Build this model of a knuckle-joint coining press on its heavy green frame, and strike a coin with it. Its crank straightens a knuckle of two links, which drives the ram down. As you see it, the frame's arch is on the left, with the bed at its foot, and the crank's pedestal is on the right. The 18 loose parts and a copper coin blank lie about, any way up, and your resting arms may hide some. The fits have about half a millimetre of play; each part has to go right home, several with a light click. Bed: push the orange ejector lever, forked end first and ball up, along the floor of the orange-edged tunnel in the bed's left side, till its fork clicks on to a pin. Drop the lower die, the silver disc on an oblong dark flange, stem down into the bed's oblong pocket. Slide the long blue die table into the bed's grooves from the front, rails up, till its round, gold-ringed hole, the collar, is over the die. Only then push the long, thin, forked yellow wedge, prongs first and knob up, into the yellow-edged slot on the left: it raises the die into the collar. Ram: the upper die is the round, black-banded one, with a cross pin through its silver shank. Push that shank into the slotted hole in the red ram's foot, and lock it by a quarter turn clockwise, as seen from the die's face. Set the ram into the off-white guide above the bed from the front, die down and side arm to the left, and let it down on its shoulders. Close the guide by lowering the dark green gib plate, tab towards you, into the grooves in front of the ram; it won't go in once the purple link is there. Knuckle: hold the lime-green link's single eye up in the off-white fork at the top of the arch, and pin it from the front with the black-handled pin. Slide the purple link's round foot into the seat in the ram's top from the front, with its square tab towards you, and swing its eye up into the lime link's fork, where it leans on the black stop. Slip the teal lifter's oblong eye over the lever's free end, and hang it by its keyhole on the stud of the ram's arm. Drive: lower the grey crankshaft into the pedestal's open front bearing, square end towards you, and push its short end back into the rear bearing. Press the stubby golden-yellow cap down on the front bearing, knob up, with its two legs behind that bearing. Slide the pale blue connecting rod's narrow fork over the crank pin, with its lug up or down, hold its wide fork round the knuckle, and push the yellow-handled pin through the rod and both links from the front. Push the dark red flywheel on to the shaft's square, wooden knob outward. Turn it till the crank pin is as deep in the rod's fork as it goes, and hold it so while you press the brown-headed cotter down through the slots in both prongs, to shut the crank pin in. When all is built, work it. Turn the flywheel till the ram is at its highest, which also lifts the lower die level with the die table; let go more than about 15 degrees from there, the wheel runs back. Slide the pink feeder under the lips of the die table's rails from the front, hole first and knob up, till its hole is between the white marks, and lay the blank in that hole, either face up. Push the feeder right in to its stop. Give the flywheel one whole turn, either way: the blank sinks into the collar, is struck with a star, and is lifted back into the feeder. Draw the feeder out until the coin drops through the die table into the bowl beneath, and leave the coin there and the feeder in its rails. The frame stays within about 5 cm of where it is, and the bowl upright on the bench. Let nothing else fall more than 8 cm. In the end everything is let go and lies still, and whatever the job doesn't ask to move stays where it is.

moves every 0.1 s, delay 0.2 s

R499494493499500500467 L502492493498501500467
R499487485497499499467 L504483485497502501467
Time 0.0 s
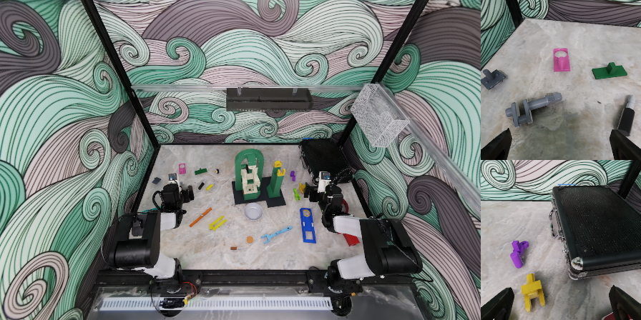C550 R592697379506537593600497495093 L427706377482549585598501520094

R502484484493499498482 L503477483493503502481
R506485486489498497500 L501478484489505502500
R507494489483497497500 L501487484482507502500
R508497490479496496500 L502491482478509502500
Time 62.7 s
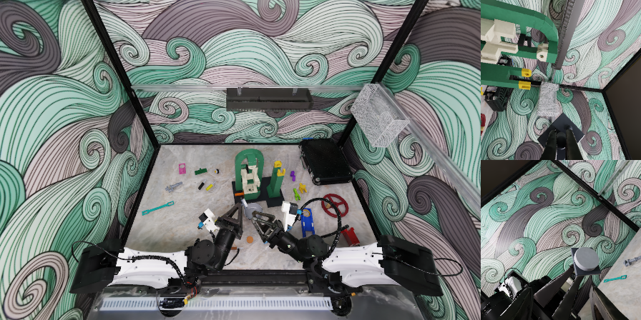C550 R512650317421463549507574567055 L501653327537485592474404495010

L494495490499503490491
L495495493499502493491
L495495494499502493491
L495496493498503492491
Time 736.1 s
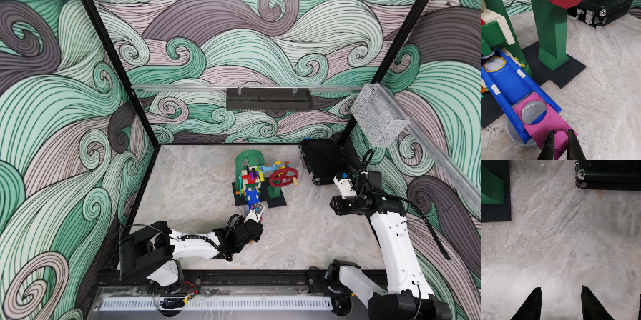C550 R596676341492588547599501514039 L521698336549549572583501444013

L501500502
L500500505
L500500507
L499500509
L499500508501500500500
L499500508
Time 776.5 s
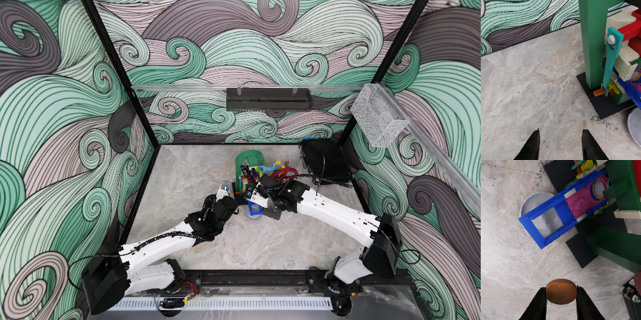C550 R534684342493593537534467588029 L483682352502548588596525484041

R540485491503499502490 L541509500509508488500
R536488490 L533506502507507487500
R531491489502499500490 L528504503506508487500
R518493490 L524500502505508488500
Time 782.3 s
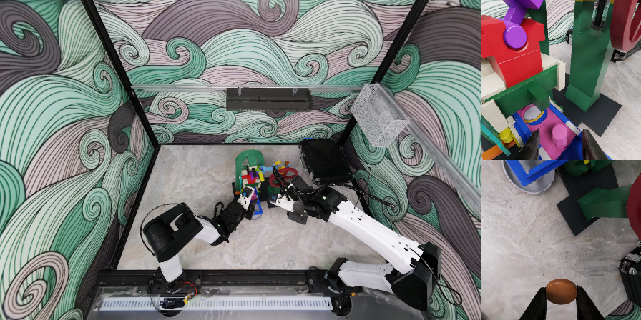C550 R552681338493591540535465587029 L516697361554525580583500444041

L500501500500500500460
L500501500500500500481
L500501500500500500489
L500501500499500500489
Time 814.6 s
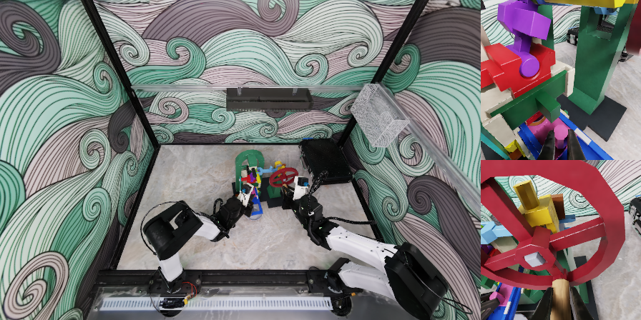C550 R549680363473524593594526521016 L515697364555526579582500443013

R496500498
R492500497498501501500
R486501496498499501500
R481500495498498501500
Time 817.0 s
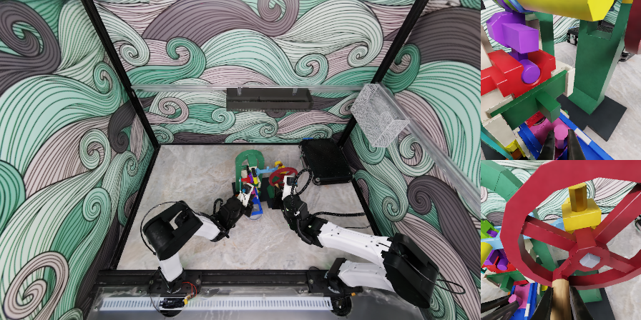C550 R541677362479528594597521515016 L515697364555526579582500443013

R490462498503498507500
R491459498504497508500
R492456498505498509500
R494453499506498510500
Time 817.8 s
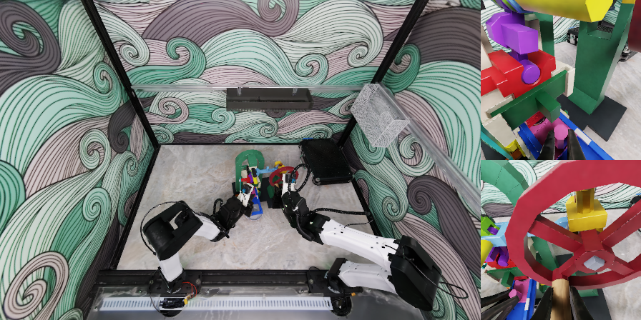C550 R541676361479534591597518516016 L515697364555527579582500443013

R507442503510501512500
R509439504512502512500
R512437504513502512500
R513437504513503512500
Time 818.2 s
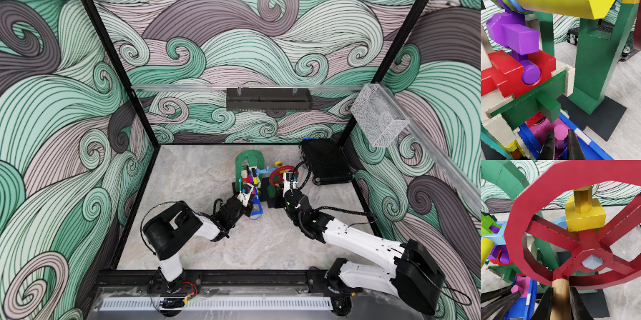C550 R541675361476538589596519518016 L515697364555527579582500443013

R516437504514504511500
R515437505515506510500
R515437505515507510500
R515437505516507509500
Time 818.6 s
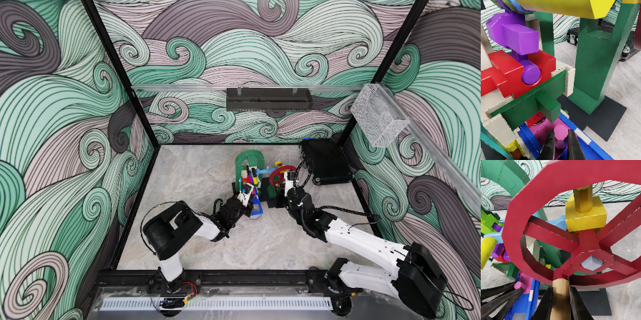C550 R541675361471540587595522521016 L515697364555527579582500443013

R515437505516507509500
R515437505516508509500
R515437505516508509500
R515437505516508509500
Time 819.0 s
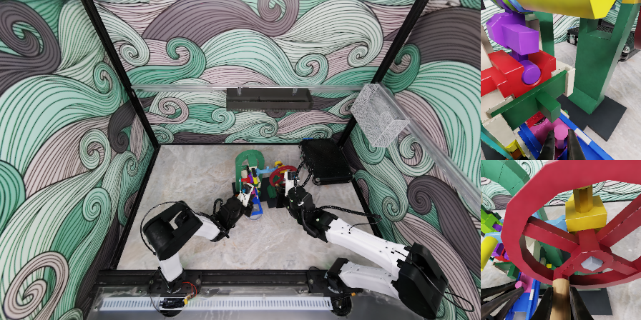C550 R541675361471540587595522522016 L515697364555527579582500443013

R515437505516508509500
R515437505516508509500
R515437505516508509500
R515437505516508509500
R515437505516508509500
R515437505516508509500
R500500500500500500500
hold
R501498500
R501497500
R501497500
R501497500
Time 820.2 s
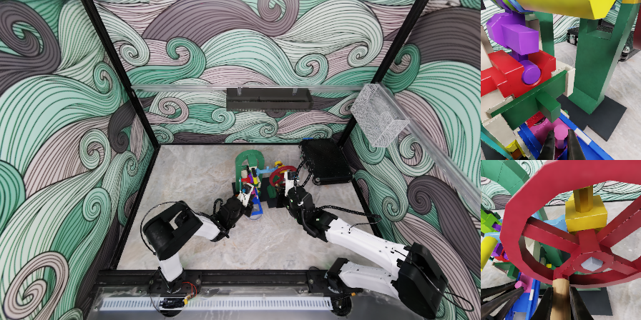C550 R541675361471540587595522522016 L515697364555527579582500443013

R501497500
R501497500501500500524
R501497500501500500524
R501498500500500500515
R502499500
hold
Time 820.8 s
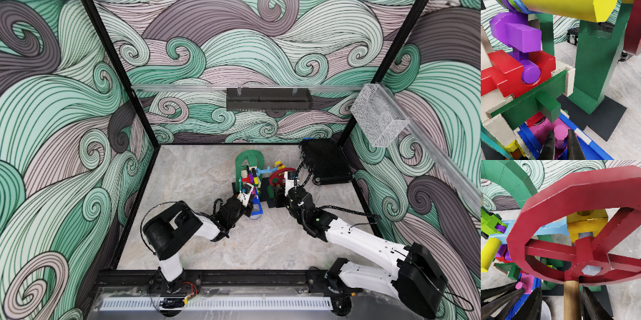C550 R541675361471539587595522522039 L515697364555527579582500443013

hold
hold
hold
hold
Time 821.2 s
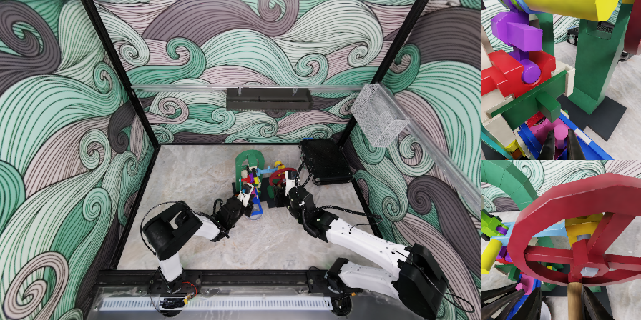C550 R541675361471539587595523522039 L515697364555527579582500443013

hold
hold
hold
hold
R499498500
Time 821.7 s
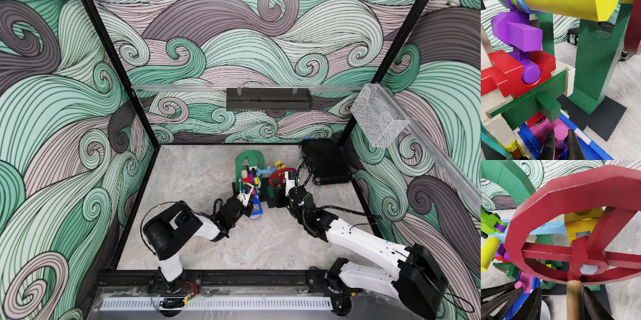C550 R542675361471540587595522522039 L515697364555527579582500443013

R499498500
R499497500
R499497500
R499497500
R499498500
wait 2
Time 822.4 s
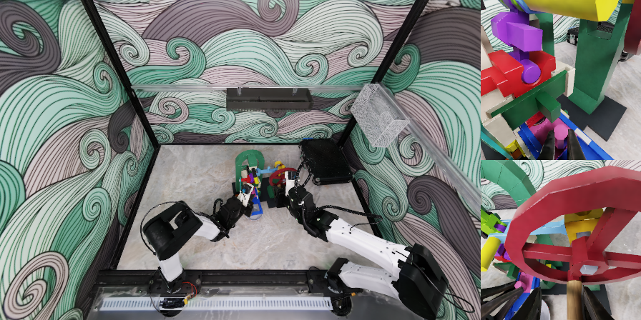C550 R542675361471540587595522522039 L515697364555527579582500443013

hold
R500499498
R500497495
R502496491
R504495488
R503498489
R504501490
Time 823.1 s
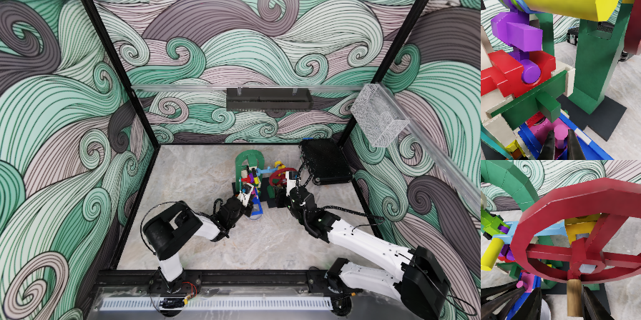C550 R542673359470538587595522523039 L515697364555527579582500443013

R504505491
R504505490
R504504490
R504505490
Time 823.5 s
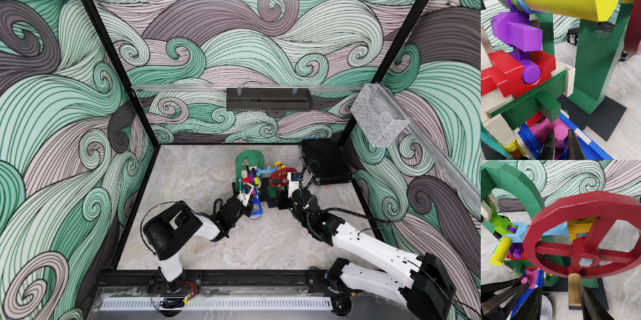C550 R543670357470538588595522523039 L515697364555527579582500443013

R504506491
R504508493
R503509495
R502509497
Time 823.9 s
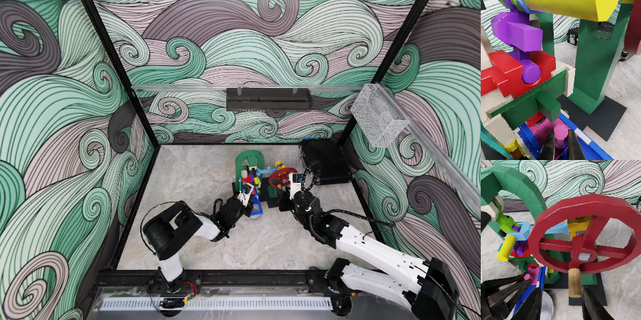C550 R543669354470537588595522523039 L515697364555527579582500443013

R502510498
R501509498
R501509498
R501509498
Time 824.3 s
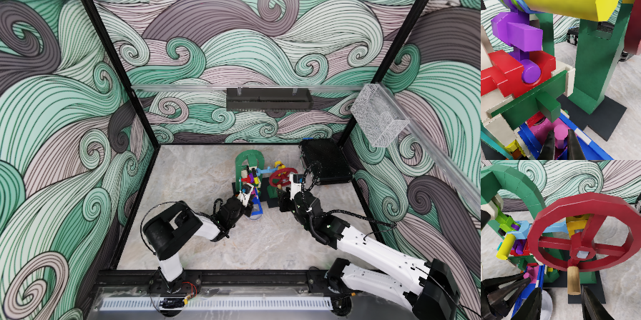C550 R544669354470538588595522522039 L515697364555526579582500443013

R501508498
R501508499
R501506499
R501504500
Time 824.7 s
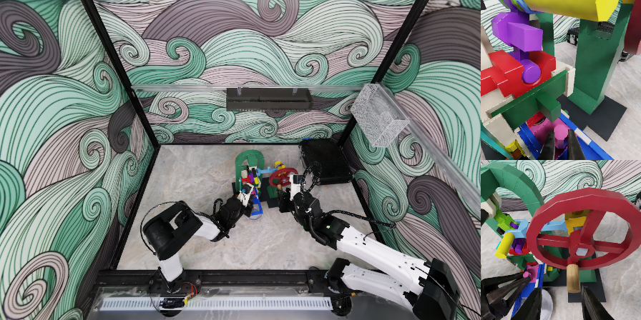C550 R544670354471539588595522522039 L515697364555526579582500443013

hold
hold
hold
hold
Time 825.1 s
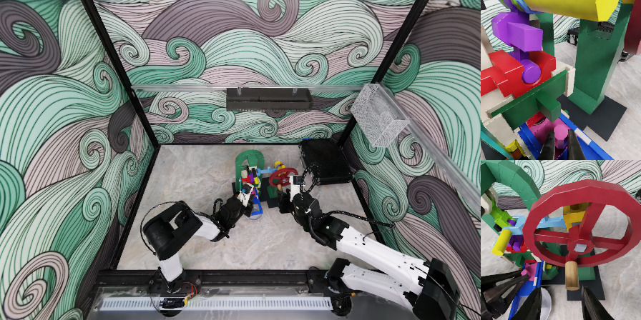C550 R544671354471539587595522521039 L515697364555526579582500443013

L500500500500499500521
L500500500500499500521
L502500499500501500513
L507500495499504500500
L507500495499504500500
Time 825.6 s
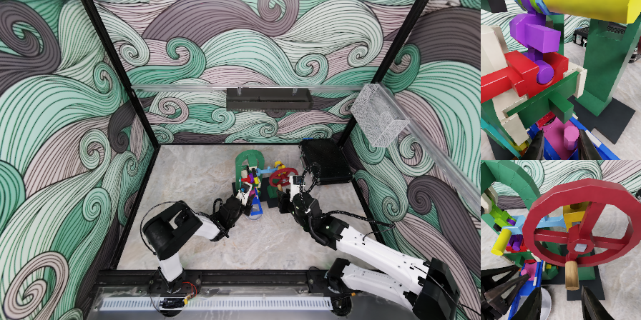C550 R544671354471539587595522521039 L513697365551526582585501447033

L507500495499504500500
L507500495499504500500
L507500495499504500500
L505500496
L503500498
L502499499
L502499499
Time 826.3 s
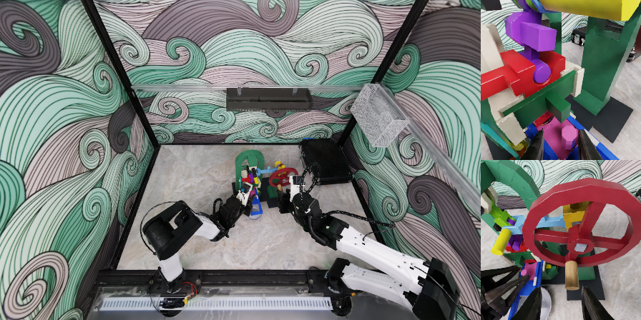C550 R544671354471539587595522521039 L514697365553527581584500445033

hold
hold
hold
hold
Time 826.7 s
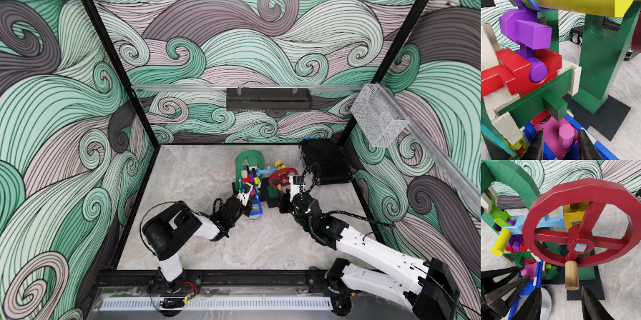C550 R544671354471539587595522521039 L514697364553527580583500445033

L501498501
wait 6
R509498489499499501500 L500500497
R519496478497498501500 L499499495
R520495478497498501500 L499499495
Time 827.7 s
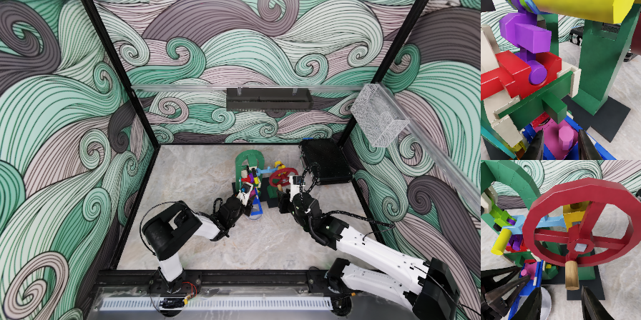C550 R544672353471540587595522522039 L514697365553527580583500445033

R528501484494499498500 L496501495
R535514491490499493500 L493504494
R543521492488499490500 L491506492
R529516491491497492500 L491508493
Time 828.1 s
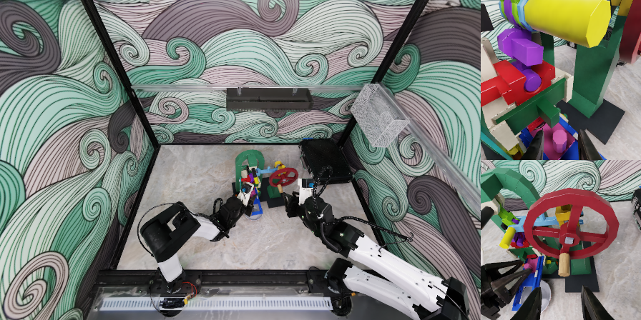C550 R553669349471541586595524521039 L515694364555525580583500444033

R527512489489495490500 L491508492
R530510489487495488500 L490508492498499502500
R538505490486496487500 L488507490498499502500
R539497488485495488500 L487506488498498502500
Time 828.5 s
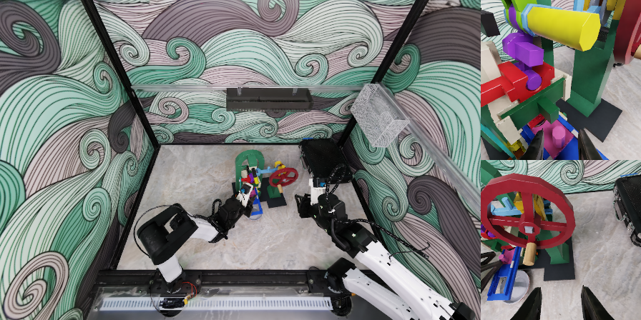C550 R565673348476552582597519517039 L514693362555525580582500443033

R536496485483493488500 L486506487498498502500
R526498484484492490500 L488508488498498502500
R525505486481492489500 L478506488495497503500
R527510488479493488500 L469505486492496503500
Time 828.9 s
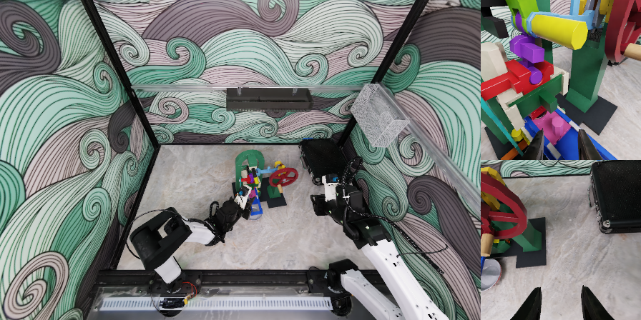C550 R580671347485564575599510511039 L512692358556524579582500443033

R530510489478495489500 L459503491488494504500
R530509488479495490500 L455508499484493505500
R524506482482494494500 L450517506479491509500
R520500478485494497500 L450523506476492511500
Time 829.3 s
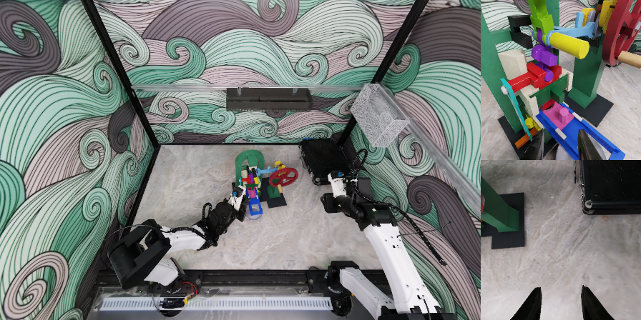C550 R590676347493581558599502510039 L504685356553526581584497446033

R510497481490495499500 L467522501481495509500
R501497486494495500500 L467518499482495508500
R496497490497495501500 L464518498481494509500
R496496493498496501500 L465512500484494508500
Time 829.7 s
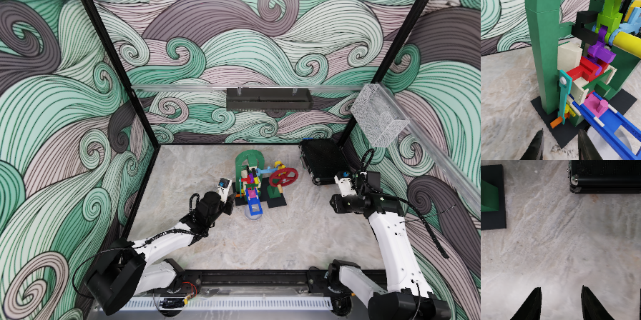C550 R597677343495587549599500511039 L491686358544541580588495453033

R496495495499497501500 L461505500485493508500
R496494496 L460507496483494509500
R497495498 L460509495484495509500
R498496499 L458507490483496509500
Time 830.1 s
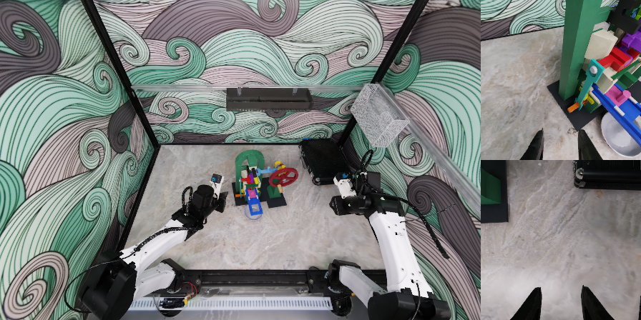C550 R596677342493588547599501514039 L480685360535553577592494462033

R499498499 L458508485481497509500
L462507484482498508500
L462506481482499507500
L462507476480499506500
